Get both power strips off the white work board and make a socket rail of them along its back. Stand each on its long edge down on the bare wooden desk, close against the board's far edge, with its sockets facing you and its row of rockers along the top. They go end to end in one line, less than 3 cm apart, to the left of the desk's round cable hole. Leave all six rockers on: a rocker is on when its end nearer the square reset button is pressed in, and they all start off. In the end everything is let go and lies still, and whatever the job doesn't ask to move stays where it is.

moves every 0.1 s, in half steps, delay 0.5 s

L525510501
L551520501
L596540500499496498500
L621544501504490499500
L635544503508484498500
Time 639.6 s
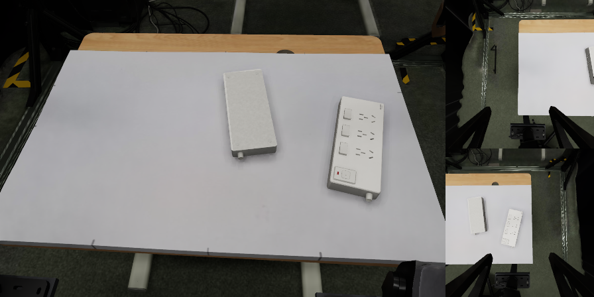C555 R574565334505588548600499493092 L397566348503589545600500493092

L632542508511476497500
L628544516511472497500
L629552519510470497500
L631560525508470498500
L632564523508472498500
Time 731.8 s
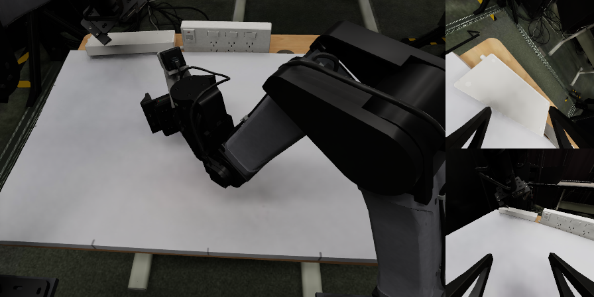C555 R472614368458522588590499543091 L435621429491580559578469555092

L494576556501536525500
L504556541501524510500
L508534527502516501500
L507524515501510498500
L506522513503506495500
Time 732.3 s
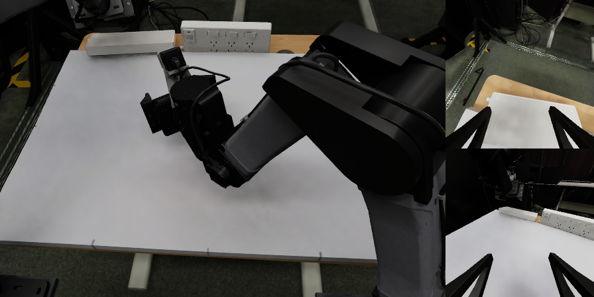C555 R472614368458522588590499543091 L427622438490573568598497517092

L504522513502506493500
L506524513502504493500
L503524511500504494500
L502522508
L501514504
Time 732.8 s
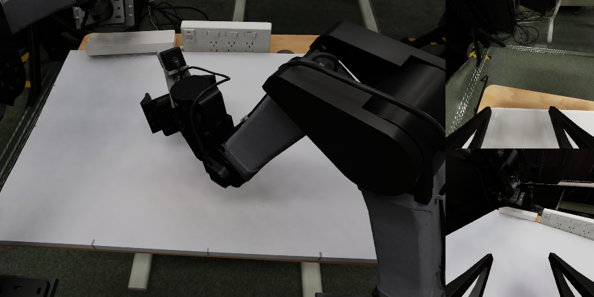C555 R472614368458522588590499543091 L427627442491573568600504509092

hold
L502496501
hold
hold
hold
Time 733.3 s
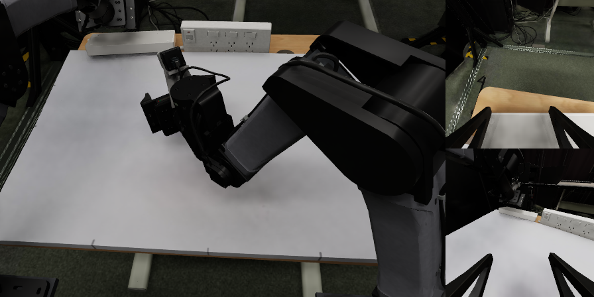C555 R472614368458522588590499543091 L427630443494573568600502507092

hold
L505526511502500501500
L513552521504500501500
L512552519
L511550507498500501500
L508532500
L507514489494498500500
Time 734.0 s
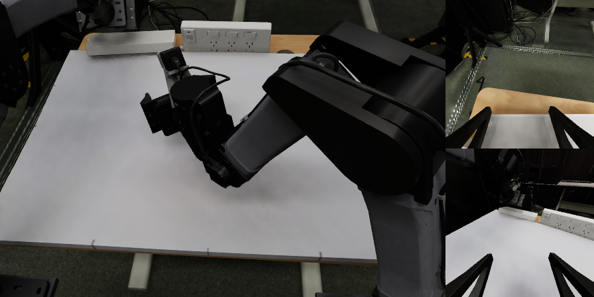C555 R472614368458522588590499543091 L427630444495572569600501507092

L505518475485496500500
L500518460479492498500
L495518447472488498500
L490516432466484498500
L488508420461482497500
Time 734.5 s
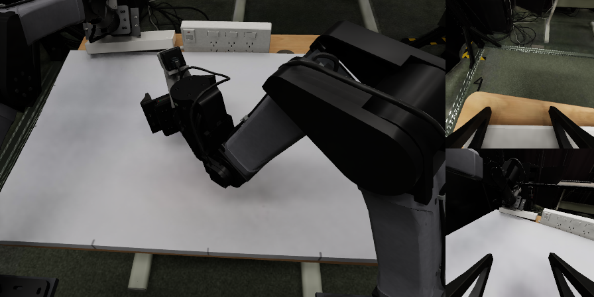C555 R472614368458522588590499543091 L428637446495571570600500506092

L485504402455480497500
L481500389449480497500
L484504400454484499500
L484504400456486499500
L484508400455488497500
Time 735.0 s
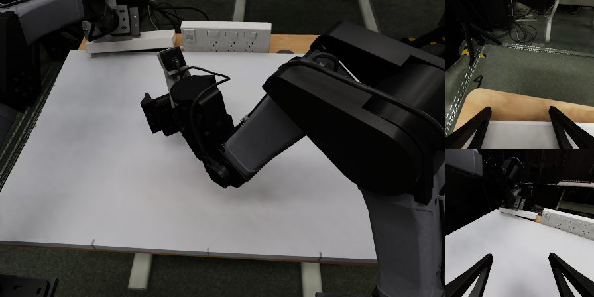C555 R472614368458522588590499543091 L427637444494574567600499509092

L483510396453488497500
L484514400455490497500
L483520403455490497500
L484522405455490497500
L484524405455490497500
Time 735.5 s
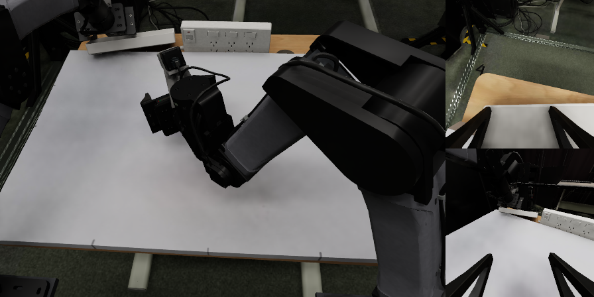C555 R472614368458522588590499543091 L426634437492581558599499515092

L485526402455490497500
L484528400453490497500
L484530398453490497500
L484532405455492497500
L485534408458492498500
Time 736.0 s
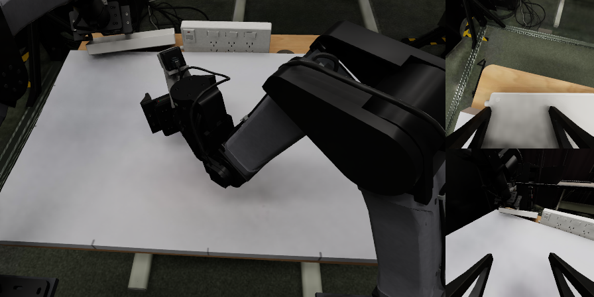C555 R472614368458522588590499543091 L425632434492585553599499516092

L484536413460492498500
L485536415460492500500
L485536417460492500500
L485536417460492500500
L486538421462492499500
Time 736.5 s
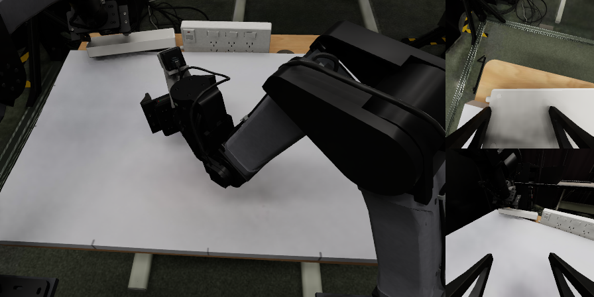C555 R472614368458522588590499543091 L425631431493587550599499517092

L486540427465494500500
L489540436468496504500
L491542442470498503500
L491542442470498505500
L491540444470498505500
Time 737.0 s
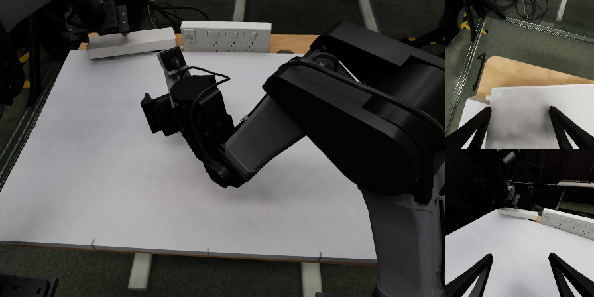C555 R472614368458522588590499543091 L424630429493588546598498519092

L491542444472500504500
L491542444472500504500
L492542446472500504500
L493540450474500504500
L492540452474500504500
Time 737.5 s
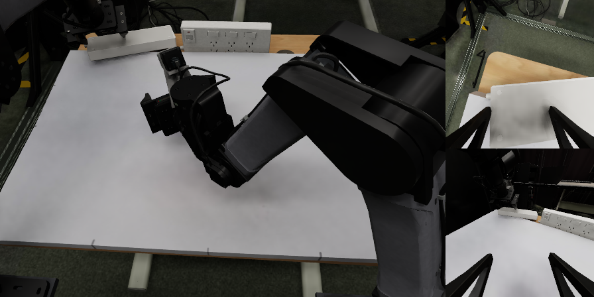C555 R472614368458522588590499543091 L424630428493589545598497520092

L492540452474500504500
L494540452474500504500
L494540452474500504500
L494540452474500504500
L492540452474500504500
L492540452474500504500
L494540452474500504500
L494540452474500504500
L500500500500500500500
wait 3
L499480496
L498458494
L478450530511504495469
L457448572526508488469
L447474608540510488460
L447508616543514489469
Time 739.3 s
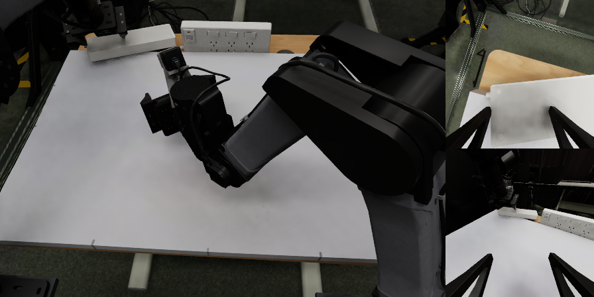C555 R472614368458522588590499543091 L424630427493589544598498520092

L476522595538516495461
L507516577535516500476
L520500559531516505486
L523504541525514507500
L521494533521514506500
